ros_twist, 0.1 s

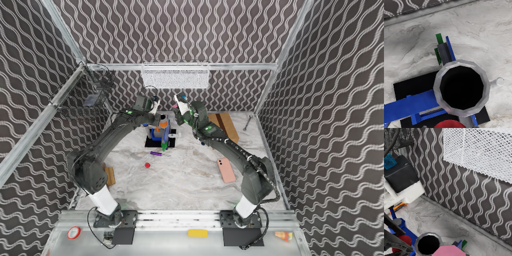R 436 17 350, 75 64 -19, 65 -76 0, 22. L 456 132 248, 64 -19 -75, -29 -96 -1, 30. Camera -105 -61 883, 62 0 -79, 0 -100 1

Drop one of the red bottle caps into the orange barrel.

right_twist: {linear: {x: 0.000, y: 0.000, z: 0.000}, angular: {x: 0.00, y: 0.00, z: 0.00}}
right_gripper: {position: 0.011}
left_twist: {linear: {x: 0.028, y: -0.017, z: 0.005}, angular: {x: -0.04, y: -0.01, z: -0.07}}
left_gripper: {position: 0.025}
